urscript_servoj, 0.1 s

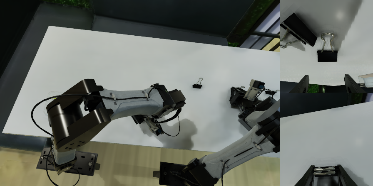R joints -45 127 53 43 -44 -13, 414 -481 19, 93 5 -37, -1 -99 -15, 39. L joints -58 111 75 -61 -24 76, 231 -8 55, 30 30 -90, -71 70 0, 62. Camera -14 7 712, 44 -2 -90, 12 -99 8
servoj([-0.7900, 2.2123, 0.9213, 0.7471, -0.7635, -0.2347]) # right
rq_move(146) # right
servoj([-1.0055, 1.9307, 1.3097, -1.0564, -0.4267, 1.3183]) # left
rq_move(84) # left

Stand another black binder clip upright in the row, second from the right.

servoj([-0.7894, 2.2157, 0.9185, 0.7444, -0.7660, -0.2301]) # right
rq_move(165) # right
rq_move(82) # left
